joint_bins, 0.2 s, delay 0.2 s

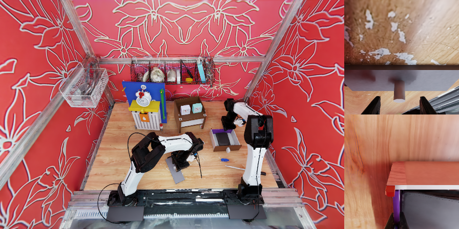R joints 0 123 98 -64 0 87, 413 -310 52, 0 -1 -100, -100 -5 0, 5. L joints -60 119 85 -76 -2 7, 157 47 44, -14 32 -94, -92 -40 0, 46. Camera -153 63 862, 66 0 -75, -1 -100 -1

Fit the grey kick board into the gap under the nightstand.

128 128 128 127 126 128 0 128 129 123 130 128 128 126
